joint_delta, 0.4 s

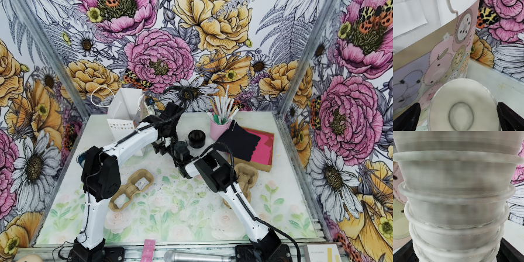R joints 38 152 92 65 -4 -1, 518 119 91, 73 67 9, 67 -74 2, 87. L joints -33 125 112 -40 -54 -48, 516 131 207, 73 49 -47, 55 -83 0, 94. Camera -135 -59 896, 64 -1 -77, -2 -100 0

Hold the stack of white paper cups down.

R503515501480504507499 L501501488514517501500
